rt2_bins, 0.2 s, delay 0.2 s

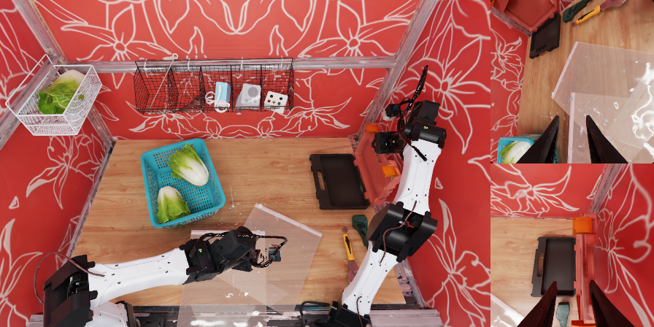R 486 -495 258, 62 -1 -78, 1 -100 2, 46. L 198 -72 146, 48 -54 -69, -83 -3 -56, 39. Camera -92 -48 913, 61 0 -79, -1 -100 -1

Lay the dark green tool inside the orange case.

0 119 146 125 125 130 127 129 128 128 128 128 128 128 148
